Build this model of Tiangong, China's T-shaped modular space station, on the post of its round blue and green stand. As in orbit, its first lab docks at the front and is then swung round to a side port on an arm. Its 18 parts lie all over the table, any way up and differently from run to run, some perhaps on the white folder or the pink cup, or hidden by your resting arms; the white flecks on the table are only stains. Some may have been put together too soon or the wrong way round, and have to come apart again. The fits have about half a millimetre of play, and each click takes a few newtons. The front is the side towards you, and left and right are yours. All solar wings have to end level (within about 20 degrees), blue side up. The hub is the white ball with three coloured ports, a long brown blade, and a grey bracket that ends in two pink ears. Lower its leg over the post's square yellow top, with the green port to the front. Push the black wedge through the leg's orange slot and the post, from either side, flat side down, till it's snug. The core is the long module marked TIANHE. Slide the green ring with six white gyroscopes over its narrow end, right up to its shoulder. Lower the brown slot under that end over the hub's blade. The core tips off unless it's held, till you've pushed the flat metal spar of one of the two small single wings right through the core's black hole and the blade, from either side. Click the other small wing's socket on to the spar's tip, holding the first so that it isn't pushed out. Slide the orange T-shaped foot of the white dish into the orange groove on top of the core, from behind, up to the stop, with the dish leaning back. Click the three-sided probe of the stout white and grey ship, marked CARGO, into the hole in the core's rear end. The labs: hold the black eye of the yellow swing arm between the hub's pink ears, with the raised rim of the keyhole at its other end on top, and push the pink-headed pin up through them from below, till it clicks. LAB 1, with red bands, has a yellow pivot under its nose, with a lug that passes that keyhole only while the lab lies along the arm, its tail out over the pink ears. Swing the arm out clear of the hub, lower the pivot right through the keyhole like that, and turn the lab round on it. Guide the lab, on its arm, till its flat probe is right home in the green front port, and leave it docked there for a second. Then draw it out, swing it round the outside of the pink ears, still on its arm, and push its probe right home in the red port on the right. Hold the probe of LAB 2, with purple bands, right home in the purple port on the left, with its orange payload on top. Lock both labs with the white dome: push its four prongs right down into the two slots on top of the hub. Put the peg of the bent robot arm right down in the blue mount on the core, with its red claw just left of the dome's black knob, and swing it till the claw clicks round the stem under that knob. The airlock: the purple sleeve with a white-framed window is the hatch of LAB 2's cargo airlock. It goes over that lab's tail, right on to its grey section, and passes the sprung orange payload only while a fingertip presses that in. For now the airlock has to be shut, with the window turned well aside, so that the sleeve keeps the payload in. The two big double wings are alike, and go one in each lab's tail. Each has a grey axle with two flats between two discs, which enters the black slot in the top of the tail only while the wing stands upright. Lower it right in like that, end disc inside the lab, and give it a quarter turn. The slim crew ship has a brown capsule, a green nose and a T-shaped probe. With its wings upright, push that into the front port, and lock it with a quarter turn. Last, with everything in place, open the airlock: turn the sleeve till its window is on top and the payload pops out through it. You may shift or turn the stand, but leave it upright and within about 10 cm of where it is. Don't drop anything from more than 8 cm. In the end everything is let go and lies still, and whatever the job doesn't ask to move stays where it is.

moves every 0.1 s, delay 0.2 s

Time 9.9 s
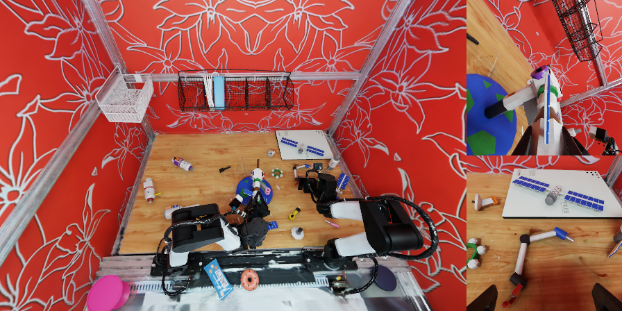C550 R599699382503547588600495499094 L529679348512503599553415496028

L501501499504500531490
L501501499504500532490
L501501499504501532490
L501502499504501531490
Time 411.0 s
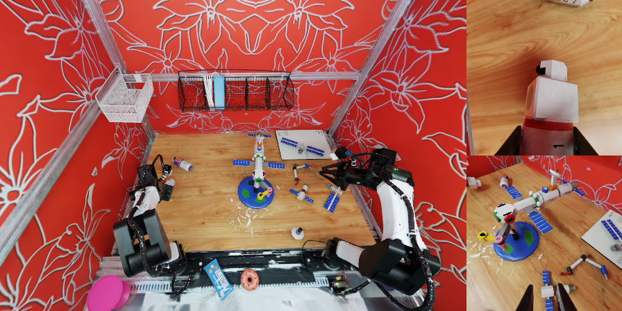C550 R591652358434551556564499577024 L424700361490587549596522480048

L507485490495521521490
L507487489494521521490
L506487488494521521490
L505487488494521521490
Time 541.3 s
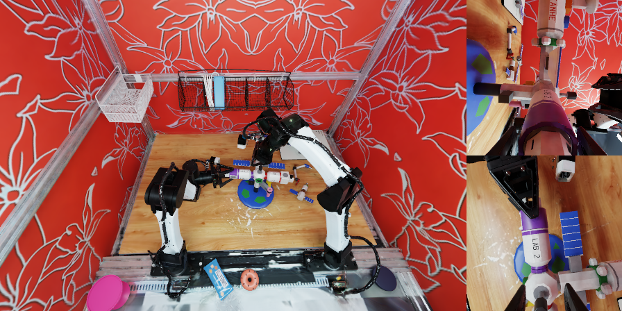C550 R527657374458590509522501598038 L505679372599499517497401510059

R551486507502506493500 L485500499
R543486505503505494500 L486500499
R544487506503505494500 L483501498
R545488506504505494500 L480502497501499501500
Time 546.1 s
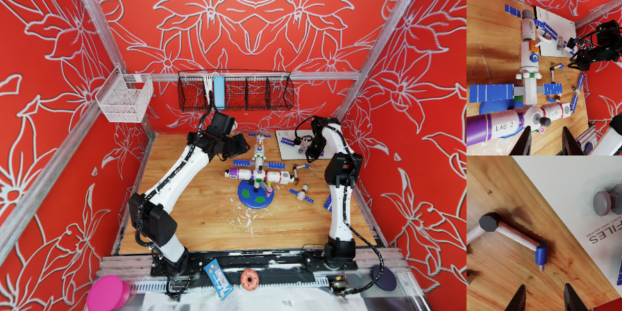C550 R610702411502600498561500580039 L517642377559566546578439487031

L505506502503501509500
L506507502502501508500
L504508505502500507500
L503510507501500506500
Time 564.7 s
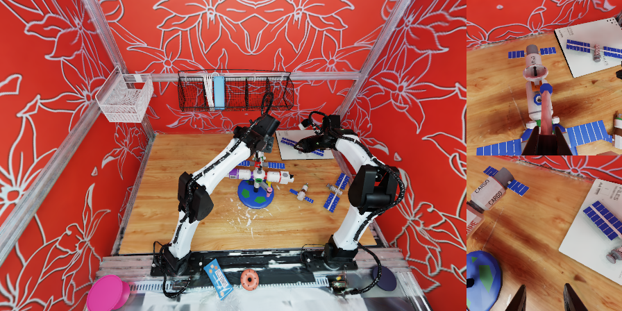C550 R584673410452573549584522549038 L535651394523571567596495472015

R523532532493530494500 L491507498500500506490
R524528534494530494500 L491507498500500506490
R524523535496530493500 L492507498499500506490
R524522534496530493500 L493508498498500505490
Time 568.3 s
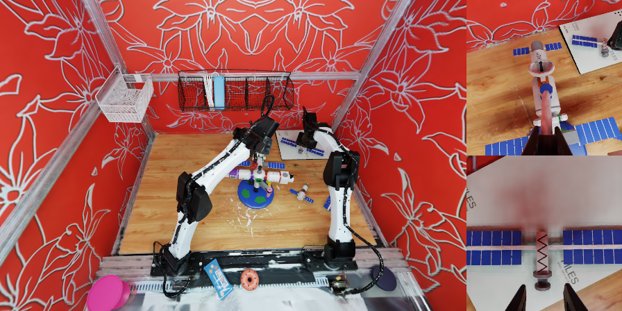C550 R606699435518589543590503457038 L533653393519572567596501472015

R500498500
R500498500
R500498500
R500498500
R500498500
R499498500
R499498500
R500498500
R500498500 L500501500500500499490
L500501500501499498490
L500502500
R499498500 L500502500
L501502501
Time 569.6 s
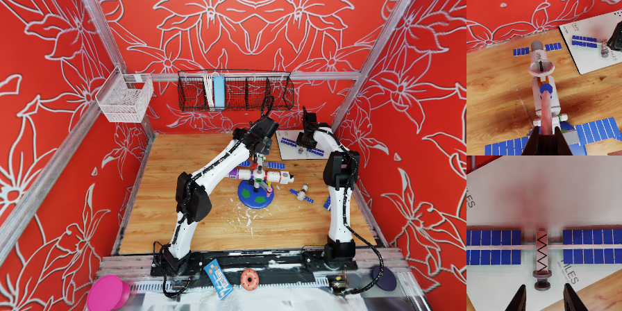C550 R606699435518589543590503457038 L533654393519571567596500472015

L500502501
L500503501
L500503500
L500503500
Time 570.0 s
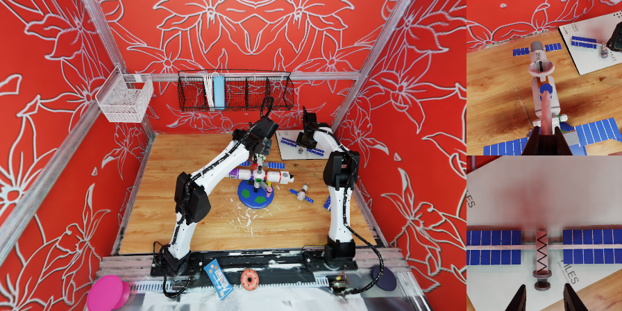C550 R606699435518589543590503457038 L533654393520571568596500472015

hold
hold
hold
hold
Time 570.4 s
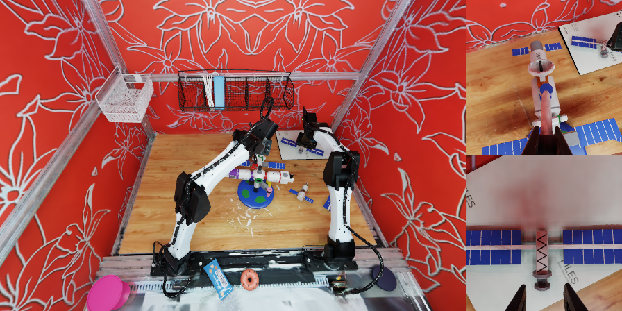C550 R606699435518589543590503457038 L533654394520571568596500472015

hold
hold
hold
hold
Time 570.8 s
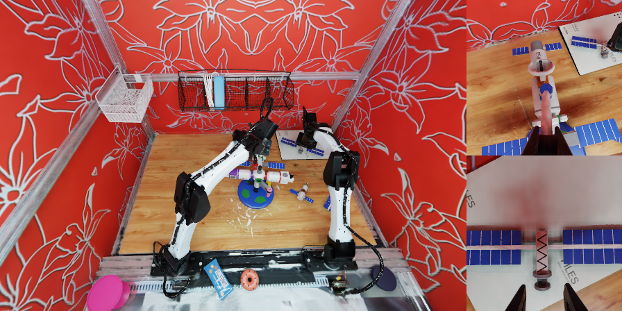C550 R606699435518589543590503457038 L533655393520571568596499472015

L500503501499500501490
L500506501
L500507501
L500510501
L500512501
L501512501
L501506501
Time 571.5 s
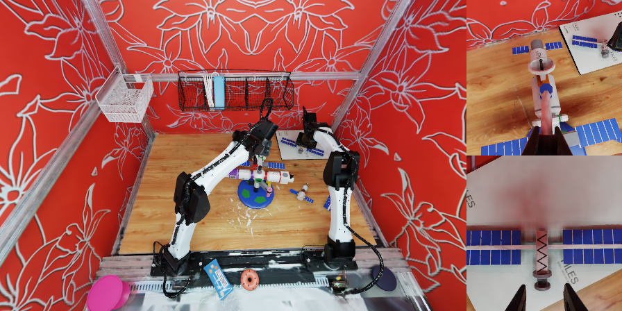C550 R606699435518589543590503457038 L533656393520571567596499472015

hold
hold
hold
L501504498499499501490
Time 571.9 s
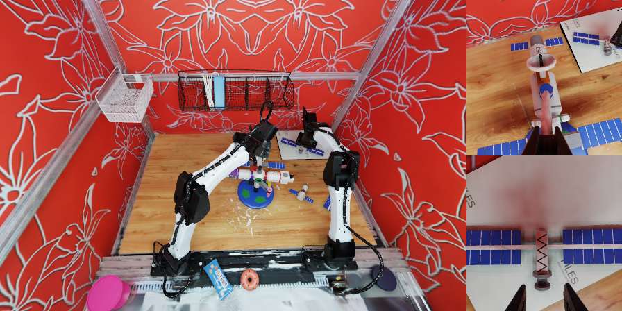C550 R606699435518589543590503457038 L533658393519572567596500472015

L503507495498498501490
L502510494498496502490
L501514493497495503490
L501513494497494504490
L502513495497493504490
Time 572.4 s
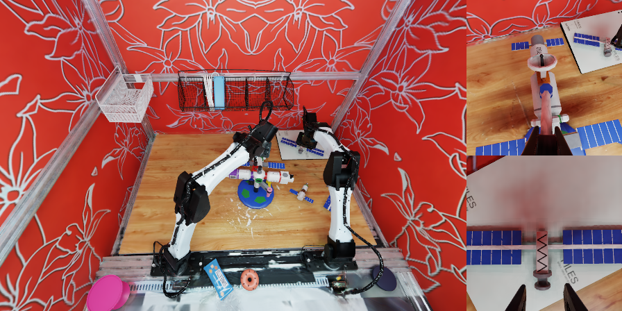C550 R606699435518588543590503457038 L533658393519571567597498475015

L502514495496493505490
L503514496496493505490
L506515496496494504490
L508515495496495503490
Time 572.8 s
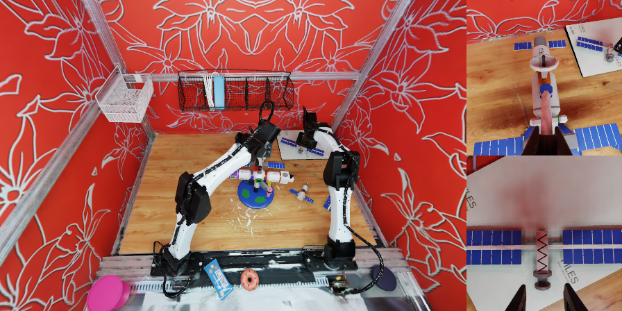C550 R606699435518588543590503457038 L533657393515571569598497481015

L510514495496496502490
L512513495496497501490
L511513495496498501490
L513513495496498501490
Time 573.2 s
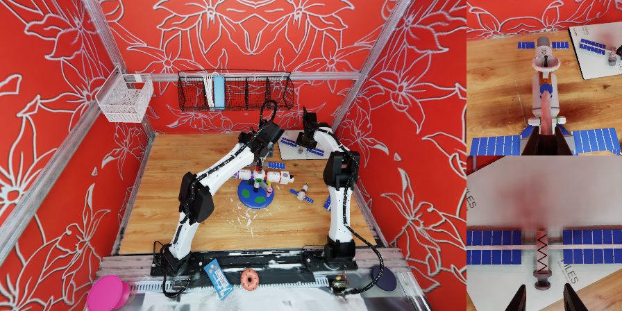C550 R606699435517589543590503457038 L534657393512571570599496487015

L516512495497498500490
L515511495497499500490
L514511495
L513512496497501500490
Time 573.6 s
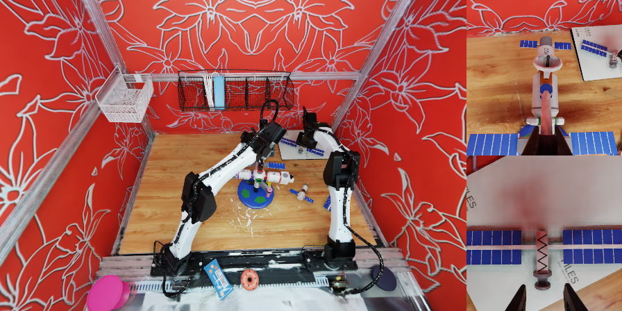C550 R606699435517589543590503457038 L535657393510571570599495490015

L513512496497502500490
L513512496497502501490
L513512496497502501490
L513512496497502500490
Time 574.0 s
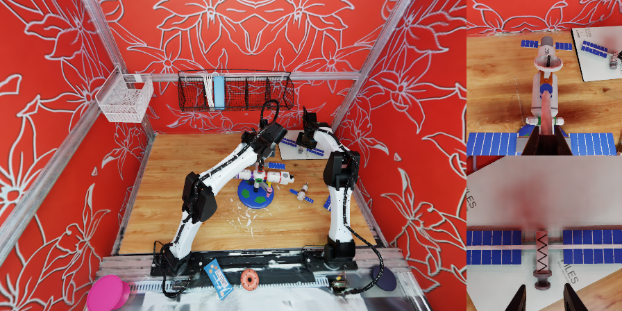C550 R606699435517589543590503457038 L535657393509571570600495491015

L512511495497502499490
L511508496498502498490
L510507496498502498490
L510507496498502498490
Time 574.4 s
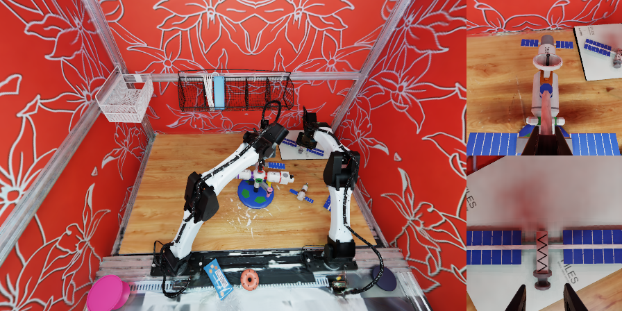C550 R606699435517588543590503457038 L535658393507571570600498492015

R501509505 L510507496498502498490
R502516509 L510507496498502498490
R502519511 L510507496498502498490
R503523513500499500500 L510506496498502498490
R504527514 L510507496498502498490
R505530513 L510506496498502498490
R505527511 L510506496498502497490
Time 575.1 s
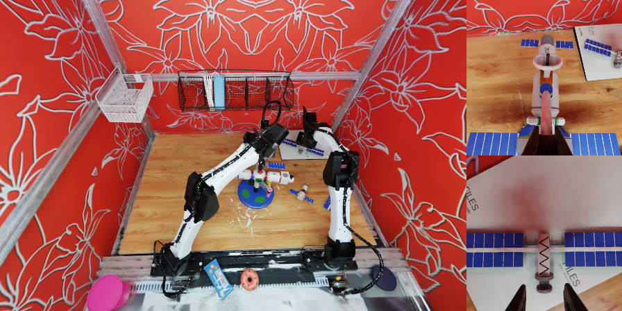C550 R606699436517588544590504458038 L535658393507571570600498492015

R505524511 L510507496497502497490
R506522511 L510506496497502497490
R506522512 L510506496498502497490
R506524511 L509506496498502497490
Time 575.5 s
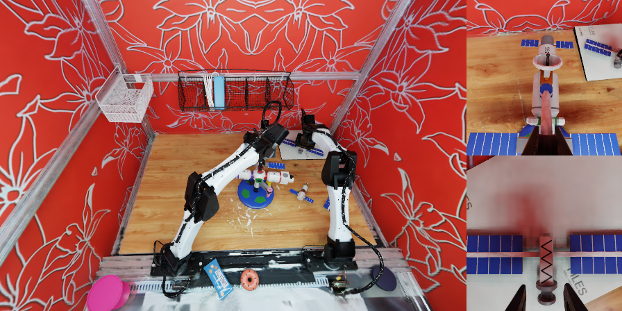C550 R606703438517588544591504458038 L535658393507571570600498492015

R506525510 L509506496498502497490
R506522508 L509506496498502497490
R506519507 L509507497498502497490
R506517506 L509506497498502497490
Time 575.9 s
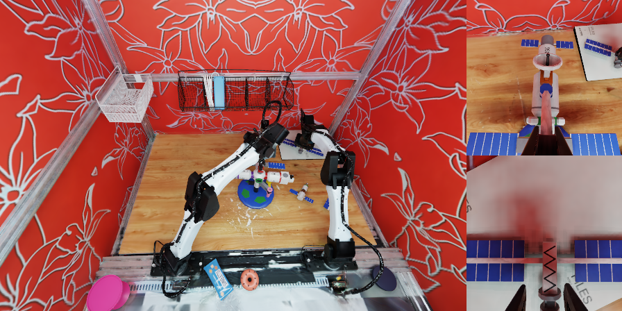C550 R606705439516588544591504458038 L535658393507571570600498492015

R506516506 L509506496498502497490
R506517506 L509506496498502497490
R506517505 L509506496498502497490
R506516504 L509506496498502497490
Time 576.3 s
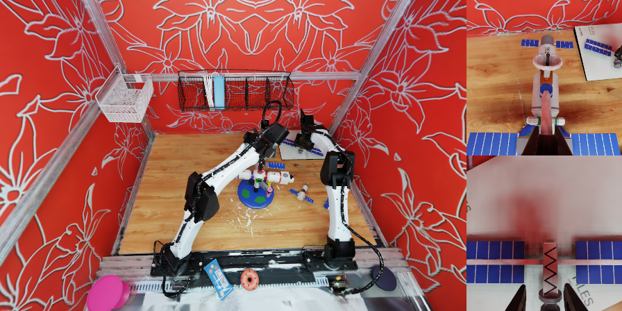C550 R606706440516588544591504458038 L535658393507571570600498492015

R504511502 L509507496498502497490
R502503502 L509506496498502497490
R500497502 L509506496498502497490
R499496502 L509506496498502497490
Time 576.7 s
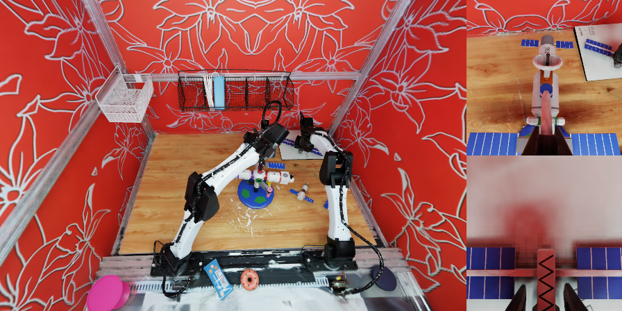C550 R607711440517589543591503458038 L535658393507571570600498492015

R499497500 L509507496498502497490
R499498500 L509506496498502497490
R499498499 L509507496498502497490
R499498499 L509507496498502497490
L509506496498502497490
L509507497498502497490
L509506496498502497490
L509506496498502497490
L509506496498502497490
L509506496498502497490
R500499499500500501463 L509506496498502497490
R500499499500500501463 L509507497498502497490
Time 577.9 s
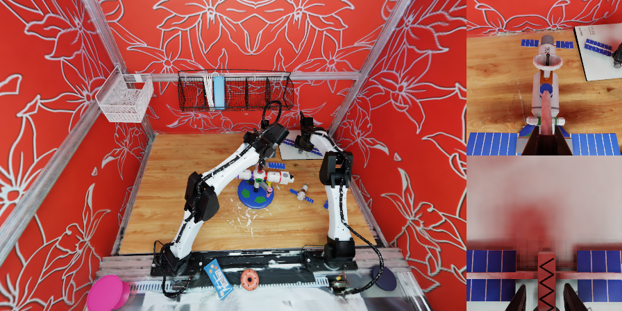C550 R607710441517588543591503458038 L535658393507571570600498492015

R500499499500500500484 L509507497498502497490
R499499499499500500486 L509506496498502497490
R499499499499500500486 L509506496498502497490
R500499499500500500486 L509507496498502497490
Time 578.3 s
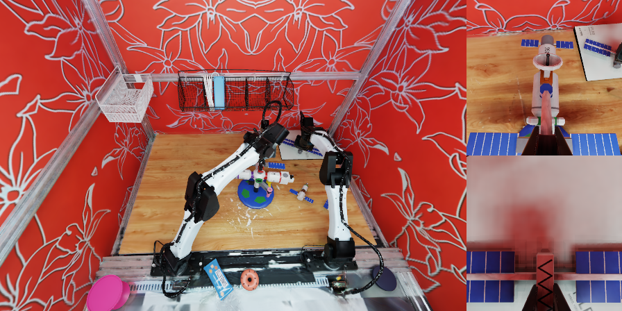C550 R607710441517588544591503459016 L535658393507571570600498492015

L509507496498502497490
L509507496498502497490
L509506496498502497490
L509506496498502497490
L509506496498502497490
L509507497498502497490
L509506496498502497490
L509506497498502497490
L502503500499500499490
L495499504500499500490
L496499503500499500514
L496499503500499500512
L496499503500499500510
L490497506501498502500
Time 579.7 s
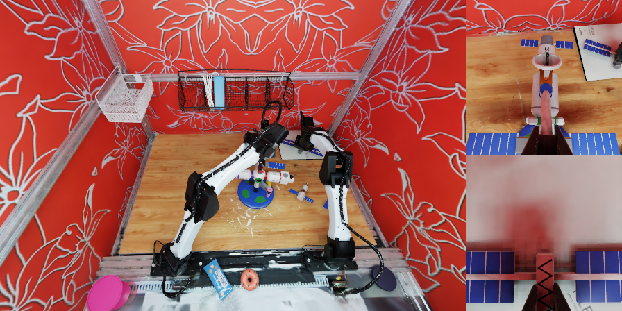C550 R607710441517589543591503459016 L536659392508571570600497492021

L488496507502498503500
L489496506502499503500
L490497505502499503500
L491497504502499503500
L492491497
L494486490501500502500
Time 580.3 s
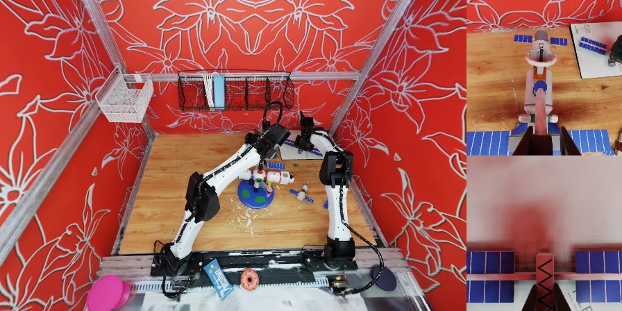C550 R607710441517589543591503459016 L537659392509572569600496491027

L493479481
L492472474499500500500
L489470470495500496500
L486469468491500492500
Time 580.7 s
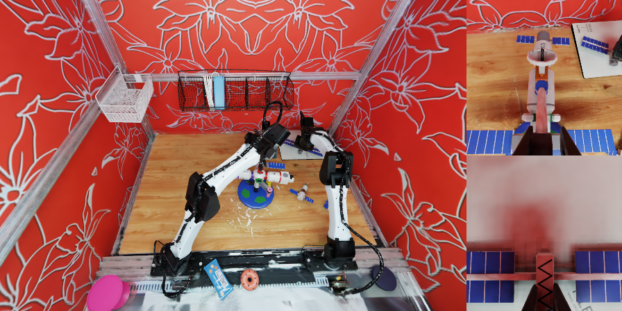C550 R607710441517589543591503459016 L537659391508572568600497491027

L485473466486500488505
L487479464481501485505
R500491500 L489485463478501484500
R501482500 L488490464476501484500
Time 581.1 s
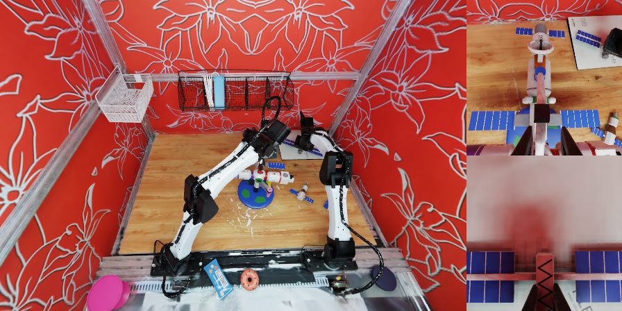C550 R607710441517589543591503459016 L536653384514577563599491490030

R501467497501500502490 L488491464476501484500
R502453495502500503490 L490490463476502484500
R502452496504500503490 L492488467481502486500
R501447493505500503490 L493489468482502487500
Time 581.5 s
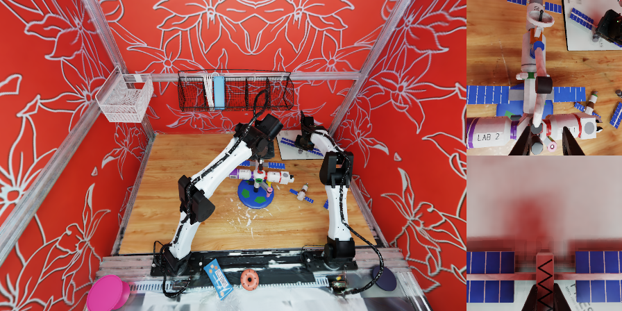C550 R607708439516590542591503459016 L534652378526585546596475493031

R498447490505499504490 L494490469482502488500
R495449487505498505490 L493493468481502489500
R487454483504496506490 L491495469481502490500
R480460481503494507490 L491495469481502490500
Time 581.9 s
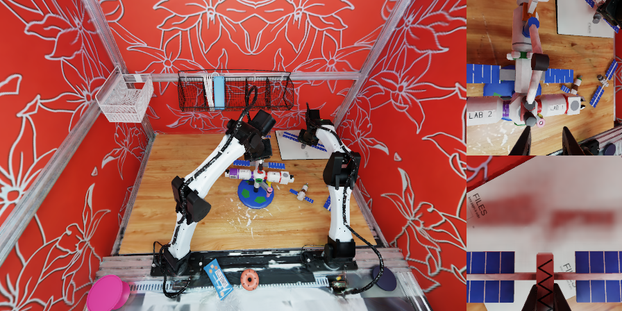C550 R607693437512588545591508460016 L534649372538586534592461496031

R475466480502492507490 L491494468481502489500
R479477485501493506490 L493494472484501491500
R473480485501491506490 L493494472484501491500
R467480483501490507490 L494494472484502491500
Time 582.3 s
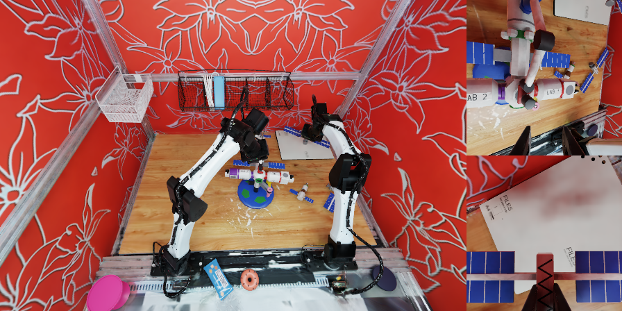C550 R603680432505587550592516463016 L533649367546586521588453501031

R462477480501488507490 L493495470482502490500
R468478484501490506490 L493494474485501492500
R468476484502490506490 L494492473485501491500
R468478481502489507490 L494491472484502490500
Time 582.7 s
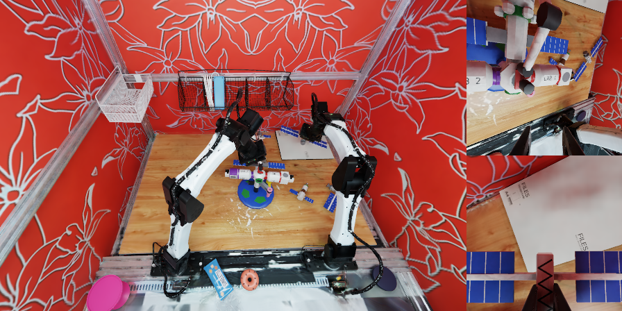C550 R596674426496587550593521471016 L532649363553584511584446506031

R464479476501488507490 L493492470482502489500
R469482481501489506490 L494492475485501491500
R468480480502489506490 L495491474485502490500
R469481478501488507490 L497490473484502489500
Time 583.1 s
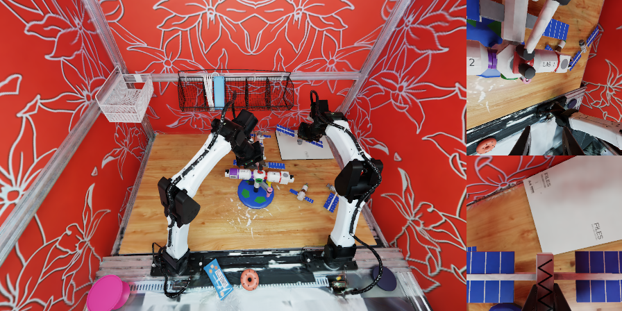C550 R588667419486585550594527479016 L531649359559581501580441512031

R466482473501488507490 L495490471483502488500
R471483479501489506490 L496490475485501490500
R470483477501489507490 L497488475485502489500
R470482475501488507490 L498488475485502488500
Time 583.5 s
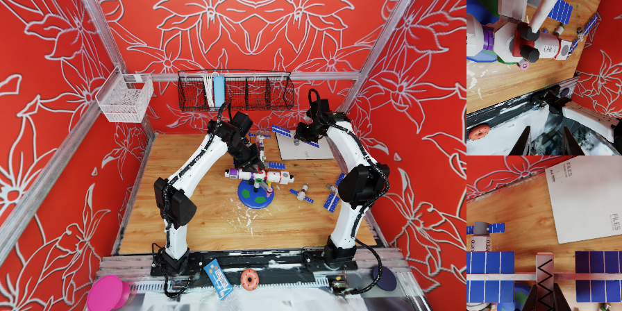C550 R580661412477584550594533488016 L530648355565575492575437519031

R468483470501487508490 L496489473483502488500
R472485475501489507490 L496489475485502490500
R472484474501488507490 L497487475485502489500
R473485473501488507490 L497487474483502488500
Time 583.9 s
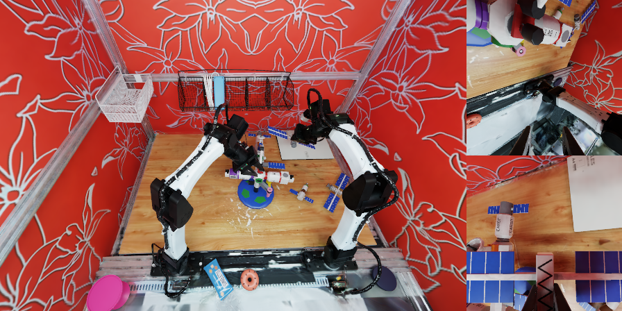C550 R573656404467581548592539497016 L529648351571569484570434525031

R470486467500487508490 L495488472481502487500
R474488473500488507490 L496488476484502489500
R474486472501488507490 L496487475484502489500
R475487470501487507490 L497486474483502488500
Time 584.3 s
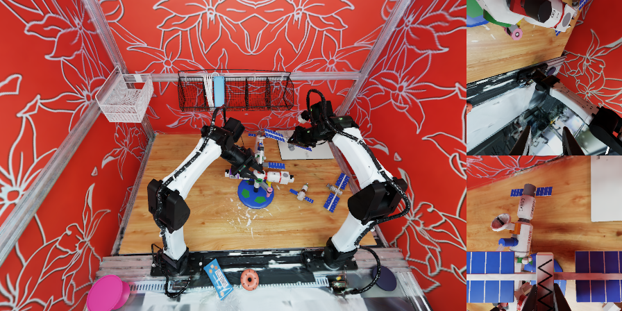C550 R566651395458578545589544506016 L529647347576561476565431532031

R472488464500486508490 L495486472481502487500
R476488471500488507490 L496486476484502489500
R477487470500488508490 L496485476484502488500
R477489468500487508490 L496485475483502488500
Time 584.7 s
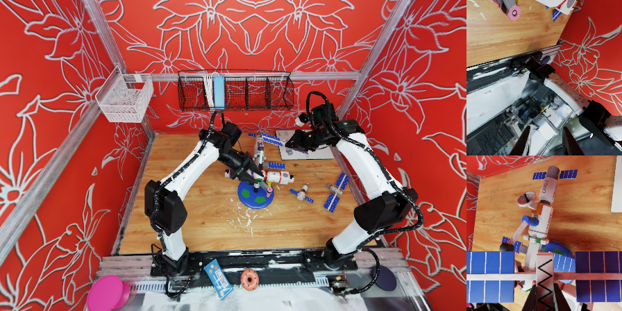C550 R561646385449575542586550515016 L528647343580551469560430539031

R476490461499486508490 L494486473480502487500
R478491469500488507490 L494485477483502489500
R480489468500487508490 L495485482486501491500
R480491466500487508490 L496486486490501493500
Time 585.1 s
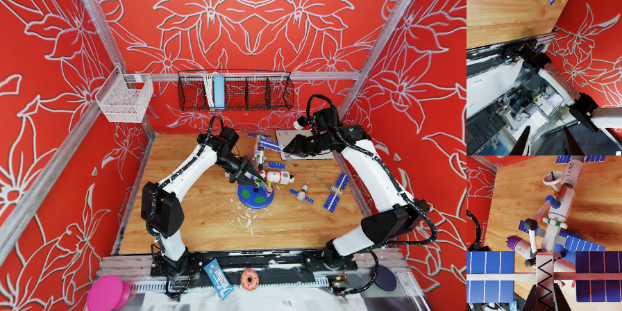C550 R556642374440571537580555524016 L528646339583541464555429545031

R479492460499485509490 L496488487491501495500
R481493467499487507490 L496489488491501496500
R482491466499487508490 L496490488492501496500
R483492465499486508490 L496492489492501497500
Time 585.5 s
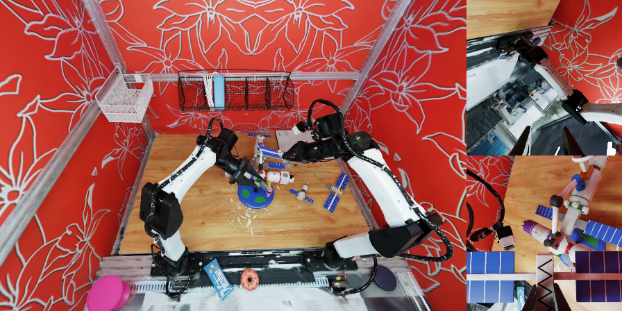C550 R552639363433567531574559532016 L528645338585536462552429547031

R482494458498484509490 L497494491494500499500
R485493466499487508490 L498496495496500500500
R485494465498486508490 L499500498
R486496463498485508490
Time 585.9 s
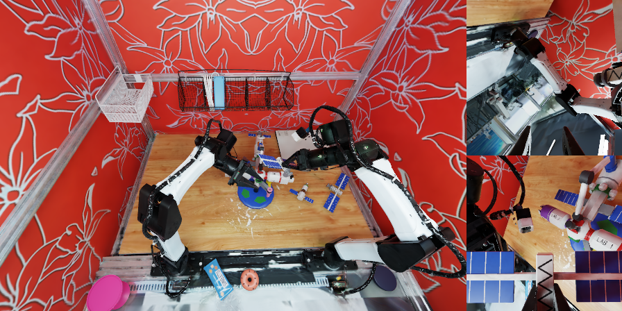C550 R549636351425562524566564540016 L527642336586532460550430551031

R485498457497484508490
R487498466497487507490 L500502501
R486501469495487505490 L500502501
R485507474493487503490 L500502501
